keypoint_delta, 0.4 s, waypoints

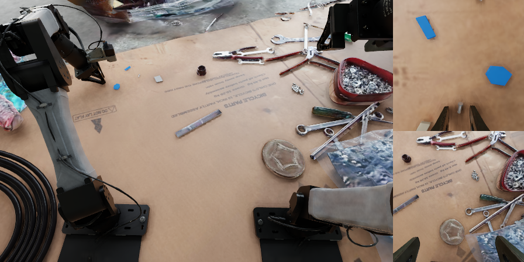R 284 242 342, -1 88 48, 100 1 1, 92. L -346 535 557, 34 93 12, 36 -1 -93, 27. Camera 549, 0 85 53, 100 0 0

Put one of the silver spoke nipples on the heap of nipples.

R500500500 L502502502497500511505500490
